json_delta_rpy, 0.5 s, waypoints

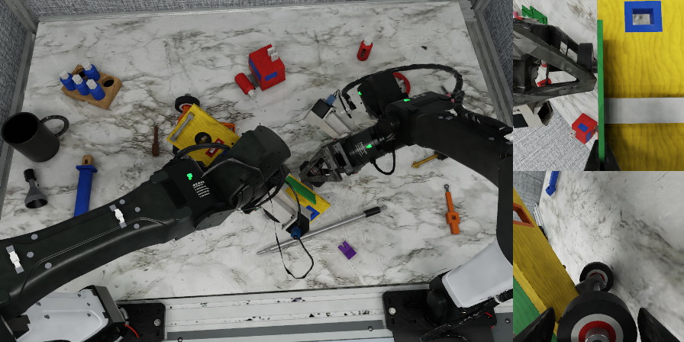R 252 -84 97, -16 80 -57, 47 -45 -76, 70. L 234 -11 159, 47 -44 -76, -41 65 -63, 4. Camera -24 27 790, 38 -1 -93, -5 -100 -1

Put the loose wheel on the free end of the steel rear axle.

{"right": {"position": {"x": 2.2, "y": -41.6, "z": 50.8}, "rotation": {"roll": -0.4, "pitch": -0.9, "yaw": -0.1}, "grip": 0.78}, "left": {"position": {"x": 1.7, "y": 0.7, "z": 1.0}, "rotation": {"roll": 0.3, "pitch": -0.7, "yaw": -0.2}, "grip": 0.00}}
